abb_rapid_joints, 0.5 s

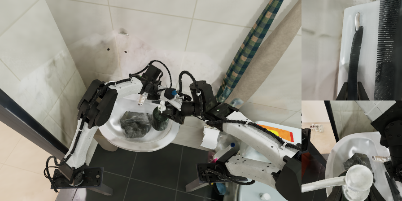R joints 33 63 41 -14 -33 -21, 219 -58 199, 26 83 -50, 95 -31 -2, 33. L joints -39 134 98 -22 13 64, 411 -76 19, 25 -51 -83, -91 18 -38, 15. Camera -126 10 855, 51 -3 -86, -4 -100 1
T_ROB_R: MoveAbsJ [33.0,63.4,40.6,-14.3,-33.4,-21.0], vmax, fine, tool0;
T_ROB_R: g_MoveTo 33.3;
T_ROB_L: MoveAbsJ [-39.1,134.4,98.0,-21.6,13.4,63.6], vmax, fine, tool0;
T_ROB_L: g_MoveTo 14.8;

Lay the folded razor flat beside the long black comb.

T_ROB_R: g_MoveTo 0.0;
T_ROB_L: MoveAbsJ [-39.3,134.0,98.3,-22.1,13.1,63.4], vmax, fine, tool0;
T_ROB_L: g_MoveTo 26.4;
